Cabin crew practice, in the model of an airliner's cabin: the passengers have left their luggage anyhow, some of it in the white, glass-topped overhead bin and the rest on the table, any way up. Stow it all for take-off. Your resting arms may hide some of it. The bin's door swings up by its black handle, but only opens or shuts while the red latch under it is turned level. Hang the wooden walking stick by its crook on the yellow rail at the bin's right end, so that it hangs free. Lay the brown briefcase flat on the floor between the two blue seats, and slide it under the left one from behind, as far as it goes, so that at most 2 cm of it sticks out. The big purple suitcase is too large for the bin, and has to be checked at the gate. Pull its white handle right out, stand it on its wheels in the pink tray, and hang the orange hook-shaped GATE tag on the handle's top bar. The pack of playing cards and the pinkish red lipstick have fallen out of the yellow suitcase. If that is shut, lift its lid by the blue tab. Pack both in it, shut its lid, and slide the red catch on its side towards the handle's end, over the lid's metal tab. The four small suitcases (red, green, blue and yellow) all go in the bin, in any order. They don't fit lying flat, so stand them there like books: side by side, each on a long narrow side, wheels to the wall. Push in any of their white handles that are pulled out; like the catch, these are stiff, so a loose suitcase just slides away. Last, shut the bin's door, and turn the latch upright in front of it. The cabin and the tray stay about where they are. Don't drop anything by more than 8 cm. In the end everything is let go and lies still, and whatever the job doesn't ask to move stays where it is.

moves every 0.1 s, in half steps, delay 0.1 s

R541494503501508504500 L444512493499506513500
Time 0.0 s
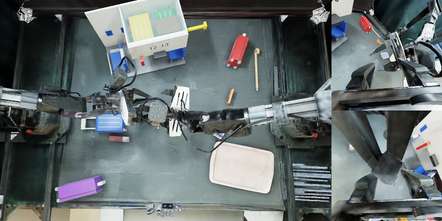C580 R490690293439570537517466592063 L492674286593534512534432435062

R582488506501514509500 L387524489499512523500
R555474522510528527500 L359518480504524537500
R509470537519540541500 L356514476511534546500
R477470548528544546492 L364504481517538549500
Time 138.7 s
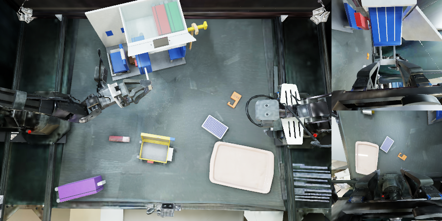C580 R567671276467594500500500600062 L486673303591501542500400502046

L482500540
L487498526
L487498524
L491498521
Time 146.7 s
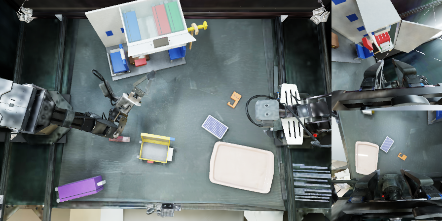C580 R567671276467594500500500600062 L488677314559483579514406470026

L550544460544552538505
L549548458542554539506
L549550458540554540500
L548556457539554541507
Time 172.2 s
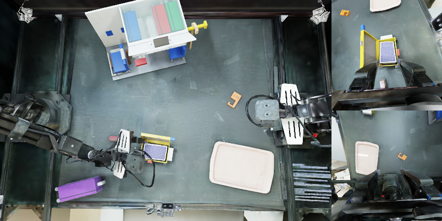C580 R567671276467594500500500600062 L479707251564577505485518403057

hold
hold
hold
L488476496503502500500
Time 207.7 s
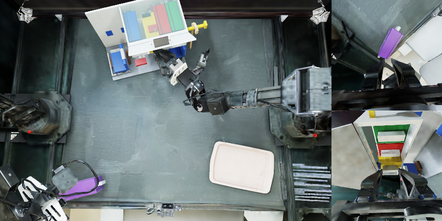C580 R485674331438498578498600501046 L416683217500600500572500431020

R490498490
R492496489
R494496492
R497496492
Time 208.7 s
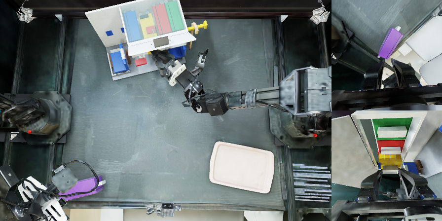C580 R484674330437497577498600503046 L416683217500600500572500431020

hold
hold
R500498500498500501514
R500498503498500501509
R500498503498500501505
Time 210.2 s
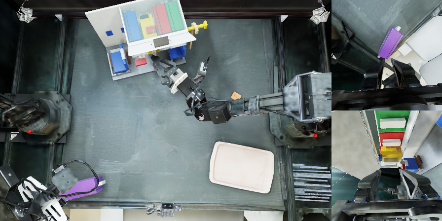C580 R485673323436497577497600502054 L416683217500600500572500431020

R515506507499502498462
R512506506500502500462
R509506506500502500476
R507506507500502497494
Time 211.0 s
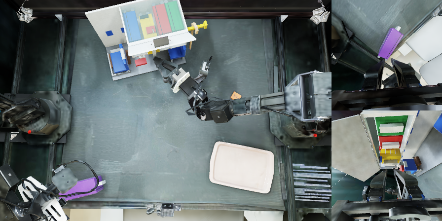C580 R486674324436497577498600502017 L416683217500600500572500431020

R498506528
R496504525
R493502522
R490502517
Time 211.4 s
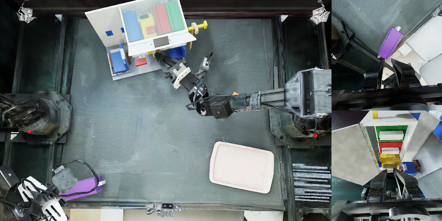C580 R487674328437497578499600503017 L416683217500600500572500431020

R489504515
R490502514
R490504514
R489506515
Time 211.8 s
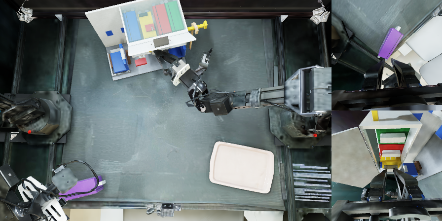C580 R486674330436497577499600503017 L416683217500600500572500431020

R488506518
R489508515
R491506511
R492506503
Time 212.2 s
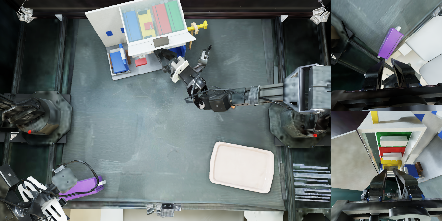C580 R486673332437497577499600503017 L416683217500600500572500431020

R493508500
R491506501
R493506500
R496506501
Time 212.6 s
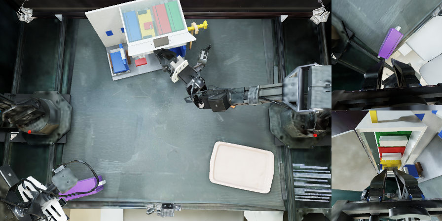C580 R485674333437497577499600503017 L416683217500600500572500431020

R496502501
hold
hold
hold
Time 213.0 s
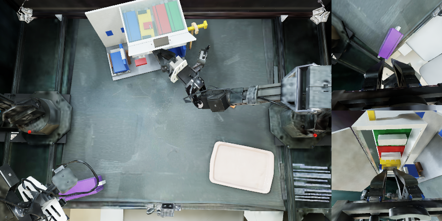C580 R485674333436497577498600502017 L416683217500600500572500431020

hold
R505498482501502502500
R511494468504502502500
R510494469
R506500474503514498500
R504498488502530496500
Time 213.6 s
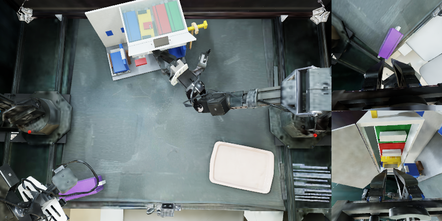C580 R486673330439496579497600503017 L416683217500600500572500431020

R498498490500538497500
R495500486497538500500
R493502490496538501500
R492506496493538500500
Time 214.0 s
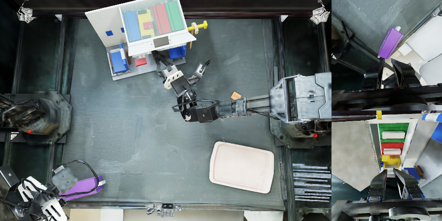C580 R486673330457496590499600504017 L416683217500600500572500431020

R490506502494522499500
R492504506496508501500
R491502509
R495502511
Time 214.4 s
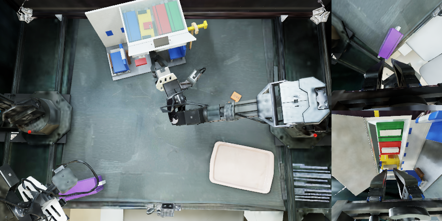C580 R484674330468499595499600501017 L416683217500600500572500431020

R498500514
R500498514
R500496514
R501496512
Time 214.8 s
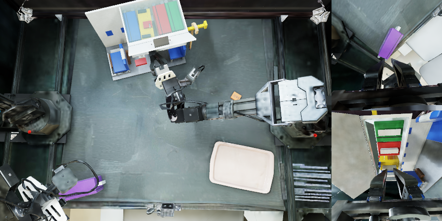C580 R484675332468499595499600500017 L416683217500600500572500431020

R502496506
R501496502
R501496502
R502496503
R501496502
R501496502
R501496502
R502496499
R501496502
hold
R501496502
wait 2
R502498482 L493502490500512483500
R504496463 L489502481499524464500
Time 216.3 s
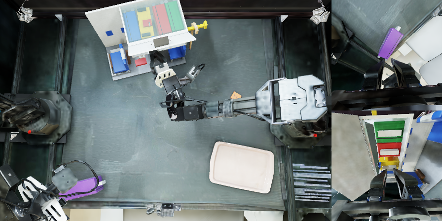C580 R484675333469499595499600500017 L416683217501600500572499430020

R505504421499490496500 L481504484502532454500
R504510380497480492500 L487502492504532453500
R486522376497458478500 L497502502507526458500
R470528391497444468500 L505504507508520463500
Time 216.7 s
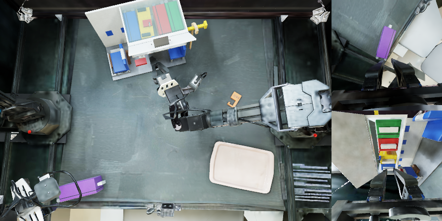C580 R484676322462501592503600500017 L413683214526597499556484419020

R468530410501438463500 L509502509506514471500
R469526411505436465500 L511502509506510481500
R471526403507436465500 L509502509505504489500
R471526400509436464500 L506502505
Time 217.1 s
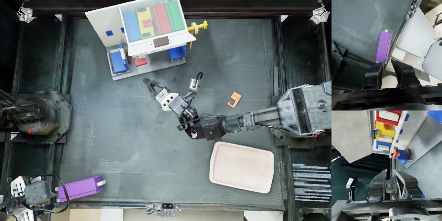C580 R479680307433511573523597506017 L414684215540592499547478414020

R470526394510436466504
R471528393513436466500
R472528395516436467500
R473528396519436467500
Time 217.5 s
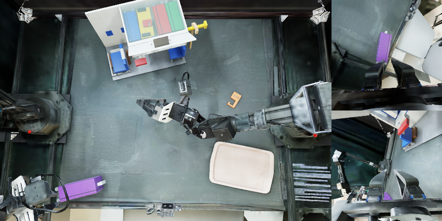C580 R473684290413523544536590525020 L415684216542591499547478414020

R473526399523438469500
R470518401525440473500
R467514401526442474500
R466518399527442476500
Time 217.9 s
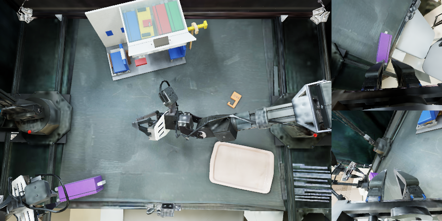C580 R469688273408536514538576552020 L415684216542591499546478414020

R467526398532442475506
R467528401534442476506
R468528393535442477500
R468526393537444479500
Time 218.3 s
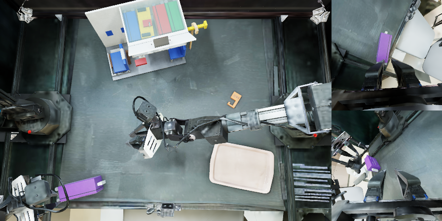C580 R463691259413549492525557578025 L415684216542591499546478414020

R468526393542446483500
R468524395546448485500
R465522395546450489500
R463520396547452491500
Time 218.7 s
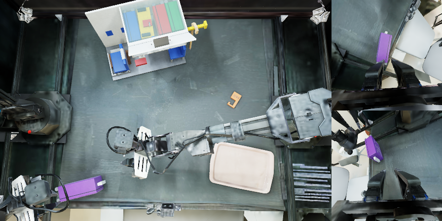C580 R458694244424563481502532595025 L415684216542591499546478414020

R463512402542460497505
R461506410538466502505
R463496430526478506500
R466492445515484507500
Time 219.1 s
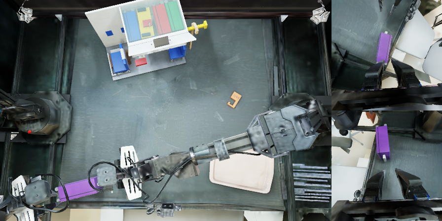C580 R451696231430569483480505598029 L415684216542591499546478414020

R479492463505492507500
R490494475
R496496476
R497496475
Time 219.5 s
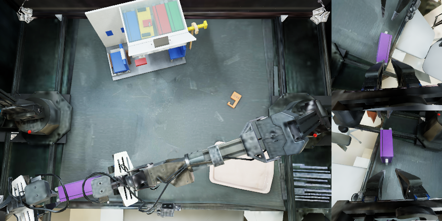C580 R447696229429569484476498597029 L415684216542591499546478414020

R497496475494498502500
R500496476
R501500477
R500498483
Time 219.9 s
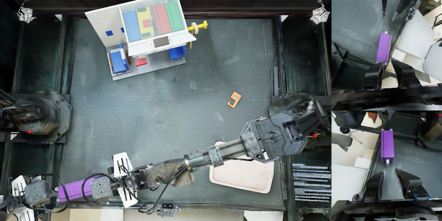C580 R447695227429568483475499597029 L415684216542591499546478414020

R499498491
hold
hold
hold
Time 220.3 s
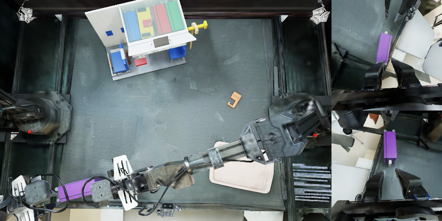C580 R447695225429568482475500597029 L415684216542591499546478414020

hold
R485526503 L508522501497502500500
R472548502496502498500 L514542502496502501500
R478542503 L514536502
R474534501 L516534508
R468528503 L514534512
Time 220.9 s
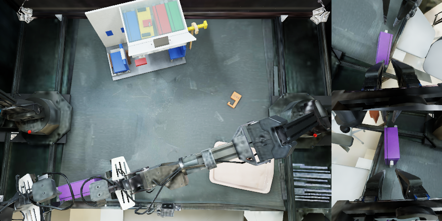C580 R444702224430568480475502597029 L416689216542591497545477414020

R468532503 L514536512
R475520503 L511526509
R486512508 L509524509
R495500506 L506522508
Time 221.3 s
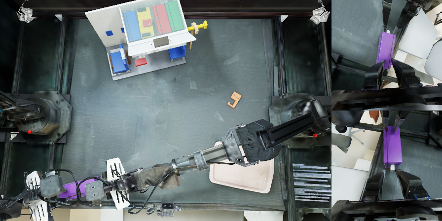C580 R440707223430568480475502597029 L418695217542591497545477414020

R497498510 L505522507503498500500
R498498511 L505520507
R497494510 L503522508
R498500511 L502528510
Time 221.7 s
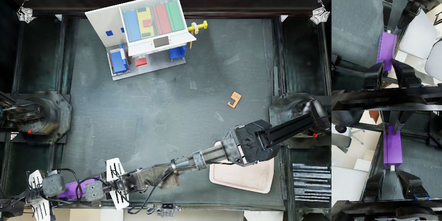C580 R439707223429568480475502597029 L418696217543590496544476414020

R499498508 L501532512504496502500
R497494507 L499530513505496504500
L497530517508496504500
L495532518508496504500
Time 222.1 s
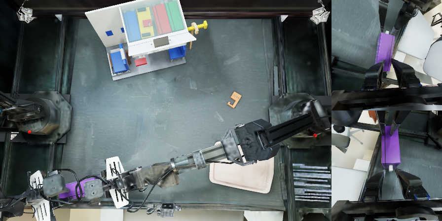C580 R439707224430568481475502597029 L419696216544590495544473414020

L497530517508496504500
L495532518509496506500
L495532518509496506500
L495530518509496506500
L495532518509496506500
L495532518509496506500
L495530518509496506500
L495532518509498506500
L495530518509496506500
R500498500500500500471 L495532518509496506500
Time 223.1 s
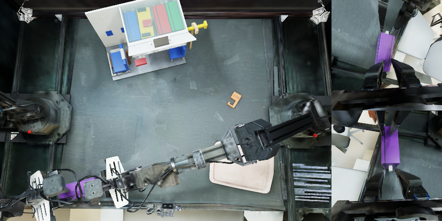C580 R439707224430568481475502597029 L419696216544589494544473414020

R502500499500500500471 L495532518509496506500
R500500497500500500484 L495532518509496506500
R500498497500500500492 L494532519509496506500
R500498500500500500492 L495530518509496506500
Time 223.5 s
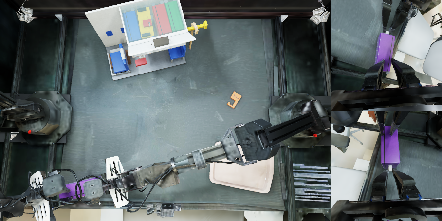C580 R439707224430568481475502597010 L419696216544589494544473414020

R500498497501498502492 L495532518509496506500
R517496503500500503492 L495532518509496506500
R533490506497500507492 L495530518509496506500
R548494505 L495530518509496506500
R549496507498500501491 L495530518509496506500
R543496509 L495530518509496506500
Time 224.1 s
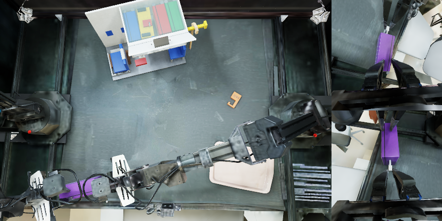C580 R444707225428567481475501597010 L419696216544589494544473414020

R530498504 L495530518509496506500
R525496504500500497491 L495530518509496506500
R525496504 L495530518509496506500
R525498504 L497530520509496506500
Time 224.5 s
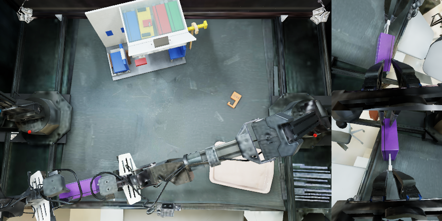C580 R448707227428567481475501597010 L419696216544589494544473414020

R524498503 L495532518509496506500
R523502506 L497532520509496506500
R522500504 L495530518509496506500
R524500503500500497492 L497532520509496506500
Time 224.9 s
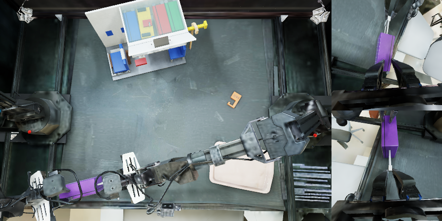C580 R451707227428567481475501597010 L419696216544589494544473414020

R517500503 L497530520509496506500
R513502501 L494532519509496506500
R510500500 L493532517509496506500
R509500499 L492532520509496506500
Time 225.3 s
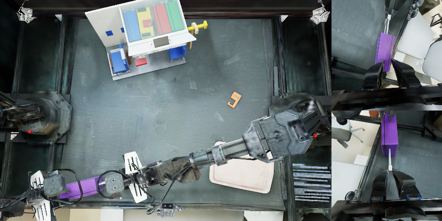C580 R453707228429567481475501597010 L420696216545589494544473414020

R509502499 L491532519509496506500
R509502499 L491532519509496506500
R507498500 L491530519509496506500
R508502501 L491532519510498508500
R507500500 L491530519509498506500
R507502503 L491532519510496508500
R506500501 L491530519509496506500
R507502500 L489532520509496506500
R506500501 L488532518510496508500
R508500501 L488532518510498508500
R512500504 L488532518510498508500
R511500502 L488532518509496509500
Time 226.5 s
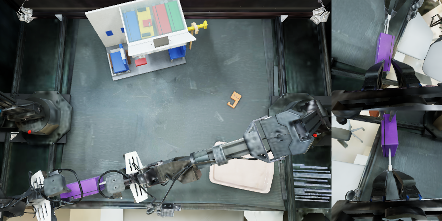C580 R453707228429567481475501597010 L421696216545589494544472414019

R507500503 L488532518509496509500
R507502500 L485532518509498509500
R504500499 L485532518509498509500
L484532516509496509500
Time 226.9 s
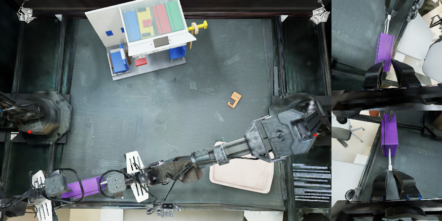C580 R454707228429567481475501597010 L421696217545589495544472415019

R504500499 L483532517509498509500
R506502501 L484532516509496509500
R504500502 L484532519509496509500
L477490523511496505500
L471448528514498502500
R503500498 L459418529510500500500
L462394515498502497500
R532492511507500475491 L457406516492502499500
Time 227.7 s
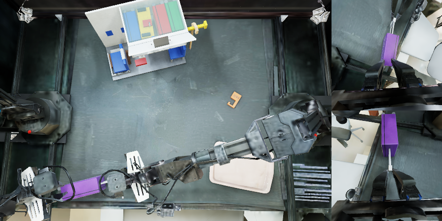C580 R454706228429568481475501597010 L416689222545590502545479413019

R562476522514500451491 L454422518493502500500
R573450520514500446491 L465444510491500501500
R568434516511500453491 L477458502488500501500
R570426517510498459491 L489474495491500501500
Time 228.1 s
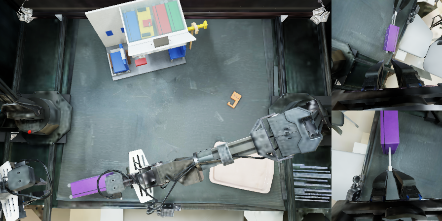C580 R465702231449585487476501597010 L409677225545589498544476413019

R573418517510498461491 L495484493
R579416518509498464491 L498490494
R581412521509498464491 L500492493
R584416522507496465491 L498492494
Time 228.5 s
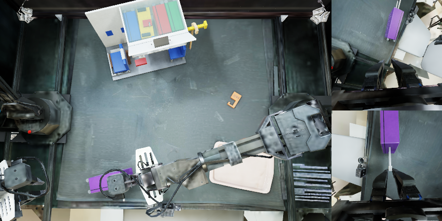C580 R480691235473596493477501597010 L408675225545589496544474414019

R585414521509496467491 L499494496
R588418521507498468491 L500496497
R589424523507498468491
R592428523507498468491
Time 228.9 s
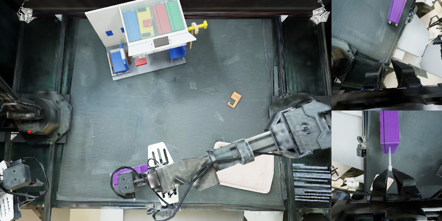C580 R497678240495600498476501597010 L408675225544589495545474414019

R594430522507498468491
R595436524507498468491
R598440524507500468491
R605440517504510468491
